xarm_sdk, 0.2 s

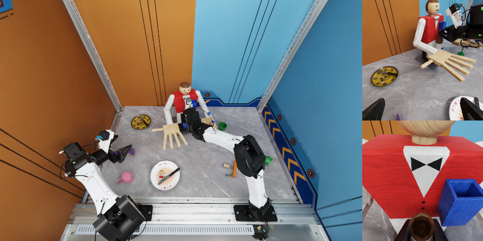R 519 24 222, 95 15 -26, 17 -98 4, 26. L 249 337 285, 80 -55 -25, -57 -82 0, 94. Camera -123 55 885, 64 1 -77, 0 -100 -1
right.set_servo_cartesian([519.2, 24.0, 222.0, 171.4, -74.6, 18.0])
right.set_gripper_position(237)
left.set_servo_cartesian([249.2, 336.7, 285.4, -179.6, -75.7, -35.2])
left.set_gripper_position(850)

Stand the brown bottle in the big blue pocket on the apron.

right.set_servo_cartesian([523.3, 24.9, 221.0, 175.9, -72.3, 14.3])
right.set_gripper_position(0)
left.set_servo_cartesian([249.4, 337.0, 285.1, -179.5, -75.7, -35.3])
